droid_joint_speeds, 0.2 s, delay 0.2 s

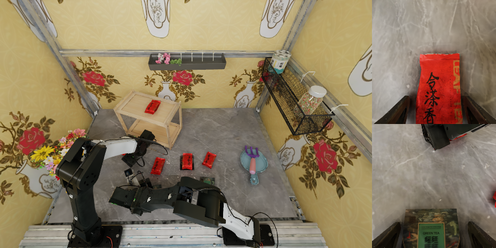R joints 78 130 87 -17 32 41, 199 181 17, 60 29 -74, 45 -89 2, 91. L joints -25 116 68 -38 -34 -82, 367 243 15, 29 49 -82, 85 -52 -1, 74. Camera -60 -61 799, 64 0 -77, -1 -100 -1

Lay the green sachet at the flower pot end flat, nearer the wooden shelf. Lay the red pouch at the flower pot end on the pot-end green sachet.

[0.00, 0.00, 0.00, 0.00, 0.00, 0.00, 0.00, 0.00, -0.01, -0.01, 0.00, 0.00, 0.00, 0.19]
